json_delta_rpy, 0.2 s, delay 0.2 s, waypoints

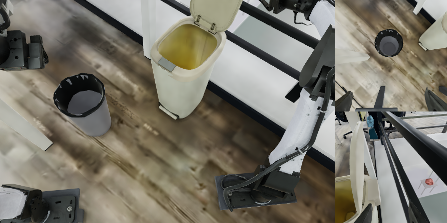R 594 -414 571, 79 52 -33, 54 -84 -1, 46. L 273 250 674, 47 -1 -88, 0 -100 1, 92. Camera -73 -14 1080, 44 -7 -89, -9 -100 3

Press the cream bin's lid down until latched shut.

{"right": {"position": {"x": 13.3, "y": 14.3, "z": 2.1}, "rotation": {"roll": -0.1, "pitch": -0.5, "yaw": 0.2}, "grip": 0.02}, "left": {"position": {"x": 0.0, "y": 0.0, "z": 0.1}}}
